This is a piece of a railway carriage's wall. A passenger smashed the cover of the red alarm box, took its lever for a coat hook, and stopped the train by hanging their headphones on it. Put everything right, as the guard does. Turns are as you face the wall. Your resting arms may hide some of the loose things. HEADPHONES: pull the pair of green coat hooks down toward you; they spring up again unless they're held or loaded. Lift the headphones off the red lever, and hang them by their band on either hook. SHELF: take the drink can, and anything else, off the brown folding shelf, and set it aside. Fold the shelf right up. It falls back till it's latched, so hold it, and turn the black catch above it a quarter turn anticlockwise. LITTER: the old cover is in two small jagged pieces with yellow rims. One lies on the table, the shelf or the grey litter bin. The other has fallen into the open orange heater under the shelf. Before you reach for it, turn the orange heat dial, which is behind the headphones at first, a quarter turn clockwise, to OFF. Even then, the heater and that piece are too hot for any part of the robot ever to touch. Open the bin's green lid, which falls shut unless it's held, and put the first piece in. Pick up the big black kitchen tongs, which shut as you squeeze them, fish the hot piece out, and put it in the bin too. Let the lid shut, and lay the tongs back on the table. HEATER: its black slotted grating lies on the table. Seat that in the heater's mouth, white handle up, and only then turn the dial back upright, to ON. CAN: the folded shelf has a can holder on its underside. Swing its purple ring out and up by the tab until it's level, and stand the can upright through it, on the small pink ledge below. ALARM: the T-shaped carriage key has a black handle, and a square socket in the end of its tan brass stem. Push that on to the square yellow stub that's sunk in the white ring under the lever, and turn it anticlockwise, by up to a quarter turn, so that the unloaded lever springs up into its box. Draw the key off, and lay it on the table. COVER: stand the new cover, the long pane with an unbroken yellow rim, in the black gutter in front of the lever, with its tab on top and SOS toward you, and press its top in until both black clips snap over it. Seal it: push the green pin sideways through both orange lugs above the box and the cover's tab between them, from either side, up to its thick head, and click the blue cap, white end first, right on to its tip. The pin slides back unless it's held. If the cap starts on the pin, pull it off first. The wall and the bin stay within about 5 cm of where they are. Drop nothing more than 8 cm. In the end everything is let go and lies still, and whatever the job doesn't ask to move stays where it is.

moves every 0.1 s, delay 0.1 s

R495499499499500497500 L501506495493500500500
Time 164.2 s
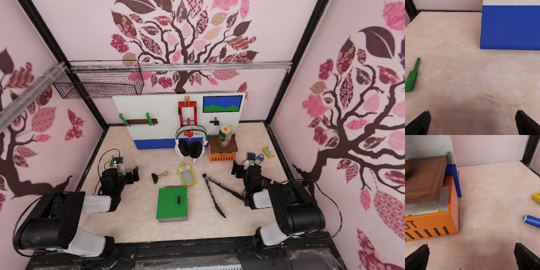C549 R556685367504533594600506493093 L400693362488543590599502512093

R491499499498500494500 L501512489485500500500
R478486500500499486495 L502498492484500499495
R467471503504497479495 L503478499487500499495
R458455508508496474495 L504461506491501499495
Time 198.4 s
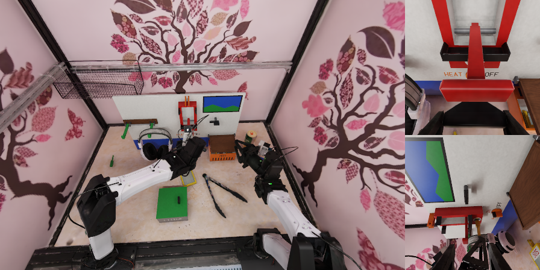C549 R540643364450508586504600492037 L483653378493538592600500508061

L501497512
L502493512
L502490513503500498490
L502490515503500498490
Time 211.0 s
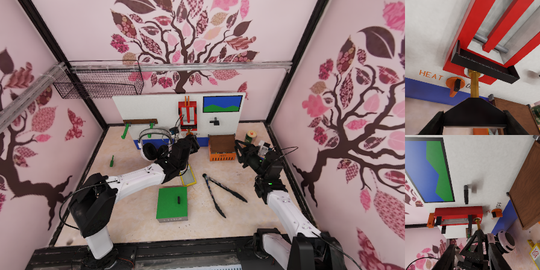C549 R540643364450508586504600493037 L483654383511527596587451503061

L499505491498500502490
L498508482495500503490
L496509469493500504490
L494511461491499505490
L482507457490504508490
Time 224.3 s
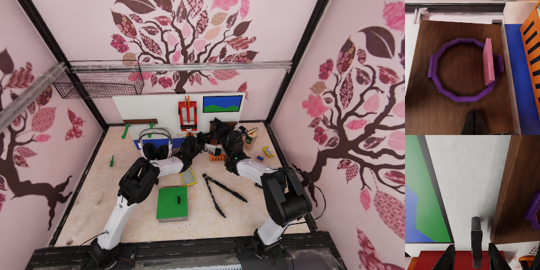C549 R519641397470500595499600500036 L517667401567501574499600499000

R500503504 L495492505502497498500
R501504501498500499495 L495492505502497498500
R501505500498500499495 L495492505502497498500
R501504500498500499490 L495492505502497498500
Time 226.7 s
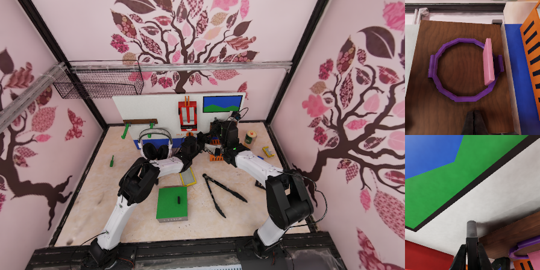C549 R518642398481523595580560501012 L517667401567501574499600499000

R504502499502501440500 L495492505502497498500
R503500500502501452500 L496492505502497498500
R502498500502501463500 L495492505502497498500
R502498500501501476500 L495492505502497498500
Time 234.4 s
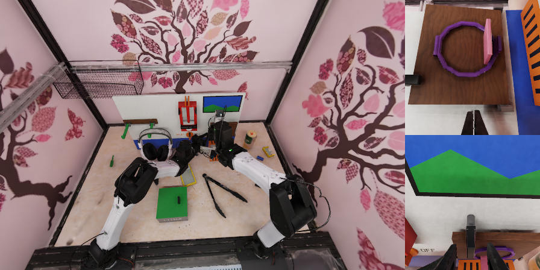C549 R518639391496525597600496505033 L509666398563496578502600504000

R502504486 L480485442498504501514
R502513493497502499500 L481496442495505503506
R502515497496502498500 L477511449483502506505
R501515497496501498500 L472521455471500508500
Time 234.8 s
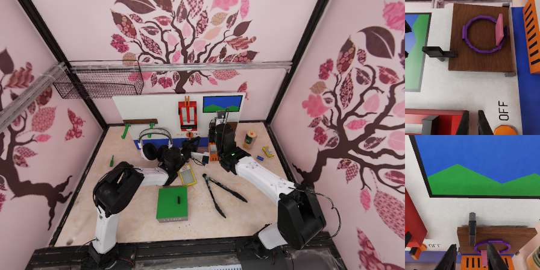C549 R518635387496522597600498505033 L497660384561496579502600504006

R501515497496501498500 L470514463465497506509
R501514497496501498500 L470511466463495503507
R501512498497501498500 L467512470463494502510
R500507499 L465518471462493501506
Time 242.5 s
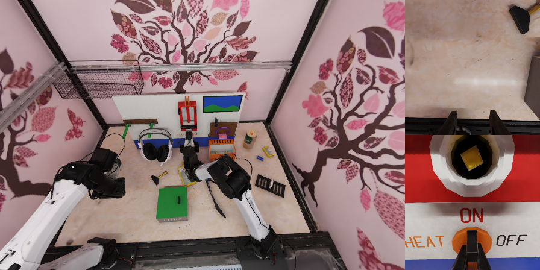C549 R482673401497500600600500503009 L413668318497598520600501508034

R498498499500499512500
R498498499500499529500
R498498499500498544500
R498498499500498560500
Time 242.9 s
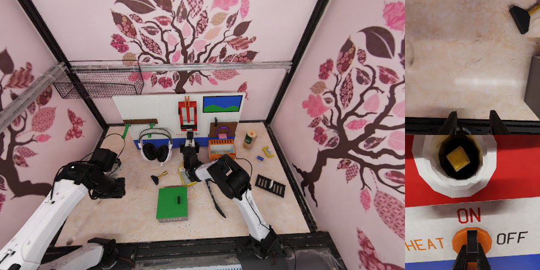C549 R482672401497500600599513503009 L413668318497598520600501508034

R499498499499498571500
R498498499499498578500
R498498499499498582500
R498498499499498578500
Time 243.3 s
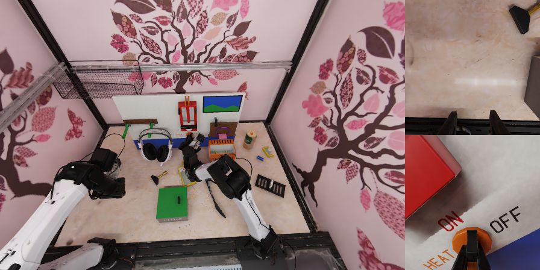C549 R483672401497501600572569502009 L413668318497598520600501508034

R499498499499498573500
R499498499500498557500
R499498499500498543500
R498498499500499527500
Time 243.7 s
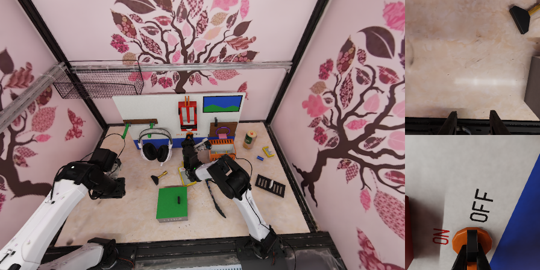C549 R483672402496501600516599499009 L413668318497598520600501508034

R498498499500499517500
R498498499500499509500
R499498499501499505500
R498498499501499503500
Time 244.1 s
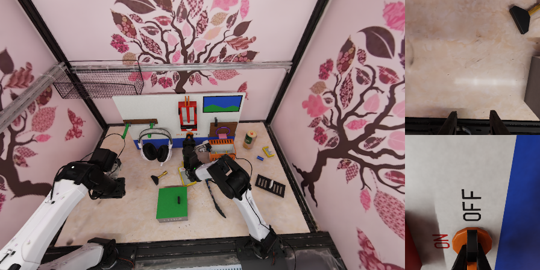C549 R484672402496501600500600499009 L413668318497598520600501508034

R498498499501499503500
R498498499500499503500
R499498500500499503500
R499498500500499503500
R499498500500499503500
R499498499
R499498499
R499498499
R499498500500499503525
R499498500500499502525
R501498500500500498515
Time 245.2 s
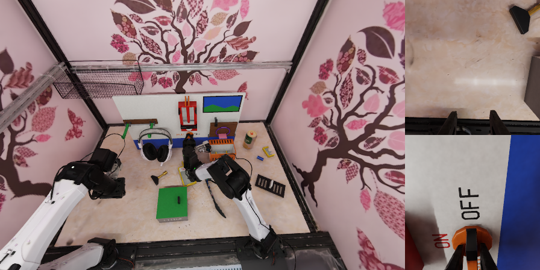C549 R483672402494501600494600499025 L413668318497598520600501508034

R503499499500502495500
R503499499500503495500
R503499499500502495500
R504496492501502496500
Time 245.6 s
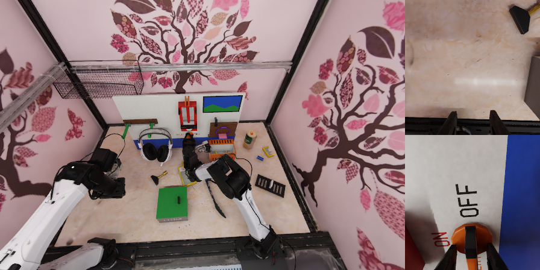C549 R482672401493501600493600498033 L413668318497598520600501508034

R505494484502502498500
R510497468500501497500
R511497456498499495500
R528503458489490485500
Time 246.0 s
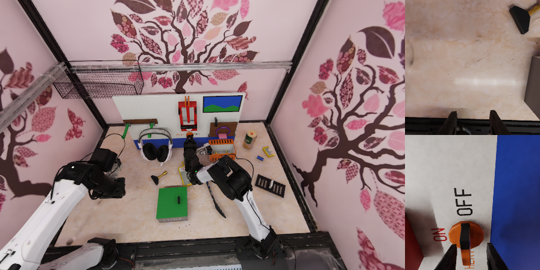C549 R485674396494503600498600497033 L413668318497598520600501508034

R545510467481483476500
R561511476477478472500
R567513480475475471500
R557517477474473473500
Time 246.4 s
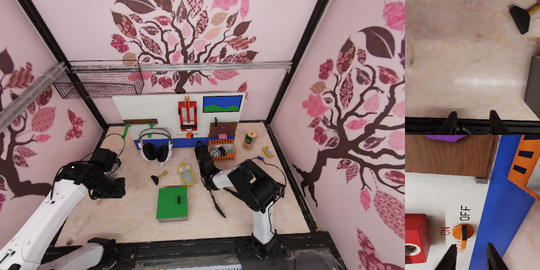C549 R502671387484518597518597484033 L413668318497598520600501508034

R545522472474471475500
R538525470475471477500
R536527468475471479500
R535527470475472480500
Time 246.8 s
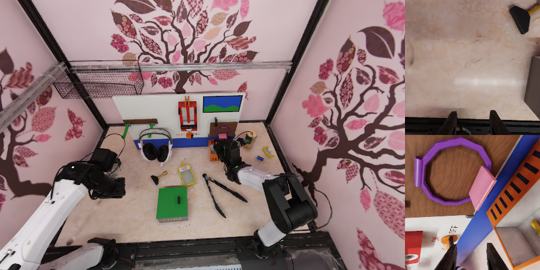C549 R523668384473539588543587475033 L413668318497598520600501508034

R535521473477473482500
R533513478481473484500
R532510478482473485500
R533511479482473485500
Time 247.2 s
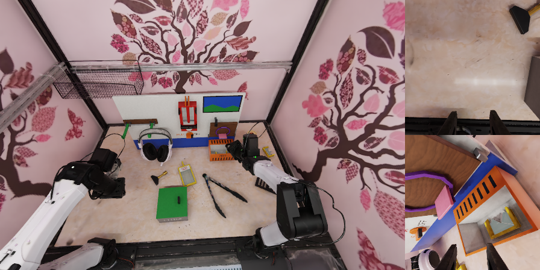C549 R537671381467558575561574470033 L413668318497598520600501508034

R533514480482473485500
R534523482480473485500
R535528480479473485500
R538530483479472484500
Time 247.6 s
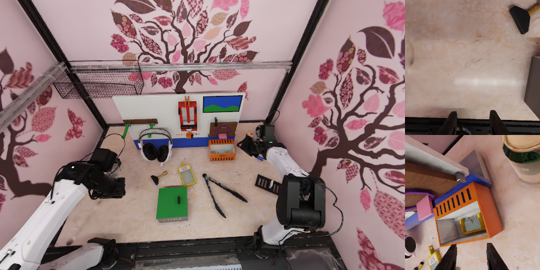C549 R554669382465572560580556478033 L413668318497598520600501508034

R541528484480472483500
R546530489480471481500
R550533490479471480500
R553536493479472479500
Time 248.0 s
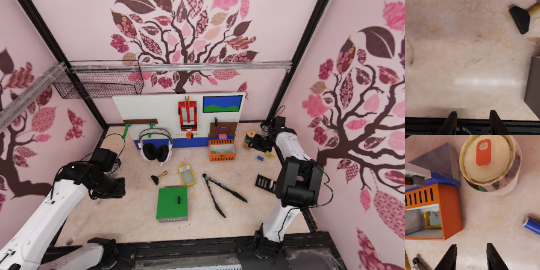C549 R571674386470585543593536493033 L413668318497598520600501508034

R554539492478473478500
R552538492479474478500
R551536494480476479500
R541530496485480483500
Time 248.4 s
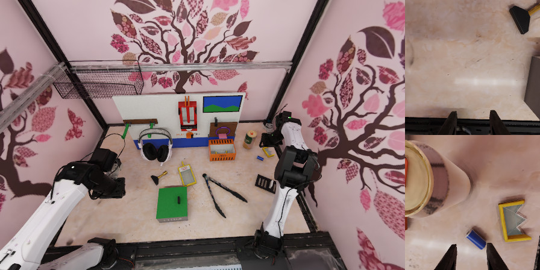C549 R589682393485595529598511514033 L413668318497598520600501508034

R533525499489485486500
R517520492490490492500
R506515489491495497500
R499514485491498501500
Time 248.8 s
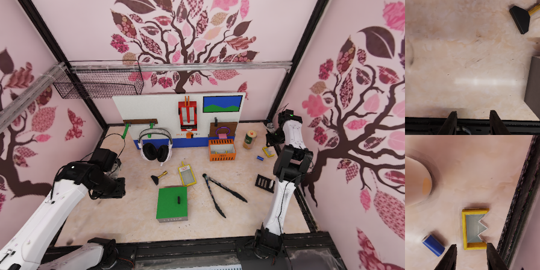C549 R600685397497597525596495528033 L413668318497598520600501508034

R497514485491499502500
R496514486491500503500
R496514486491501503500
R496512488492501503500
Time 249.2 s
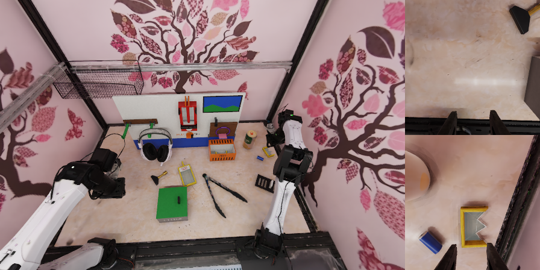C549 R600686396498597523595495530033 L413668318497598520600501508034

R497510491494501502500
R498505495497501501500
R499500498
hold
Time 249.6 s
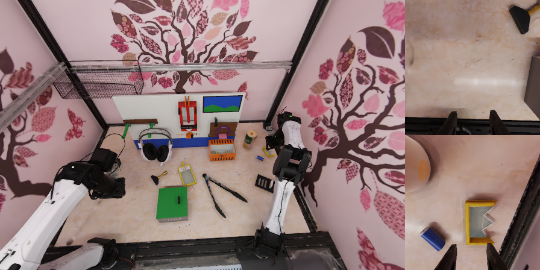C549 R600689394497598517595498530033 L413668318497598520600501508034

hold
R500505507503500499500
R501512514506500498500
R499519513506500498500
R498520510504500499500
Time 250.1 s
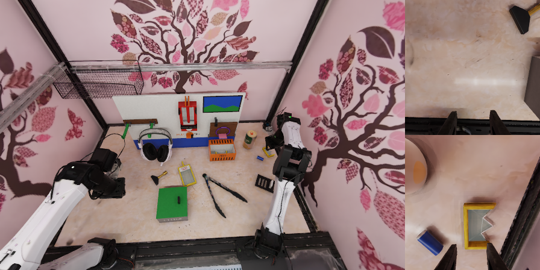C549 R600692394497598518595498530033 L413668318497598520600501508034

R498514509504500499500
R497508510505500499500
R496507507504500499500
R495506504502499500500
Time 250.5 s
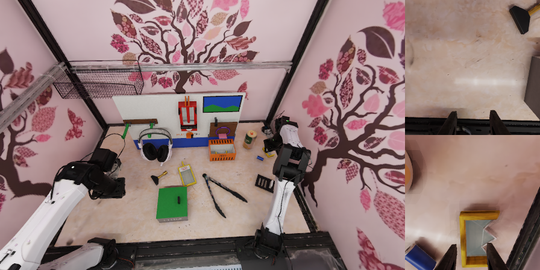C549 R600698395497598519596497529033 L413668318497598520600501508034

R495502504502499500500
R494502503501499500500
R493505501500499500500
R492507499499499501500
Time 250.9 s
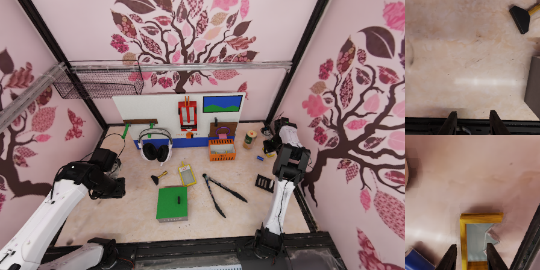C549 R600699395497598518596497529033 L413668318497598520600501508034

R493507499
R495505500
R495505500
R495504500
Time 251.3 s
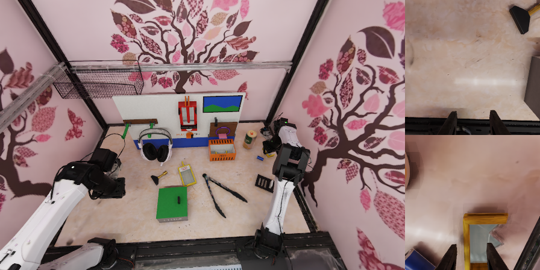C549 R599700394497598518596498529033 L413668318497598520600501508034

R495504501
R496501502
R497499503
R499499502
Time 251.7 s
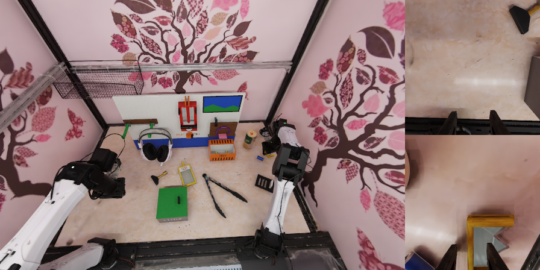C549 R598702394496599517595499530033 L413668318497598520600501508034

hold
hold
R500498500
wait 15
R500498500500500500467
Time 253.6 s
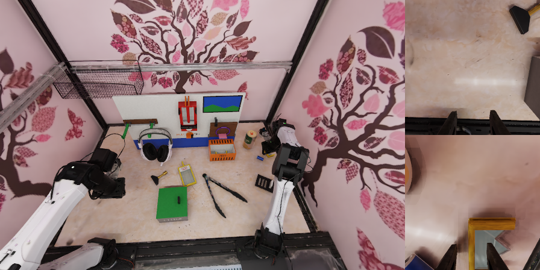C549 R598702394496598517595499530033 L413668318497598520600501508034

R500498500500500500467
R500498500500500500487
R500498501500500500495
R500498501500500500495
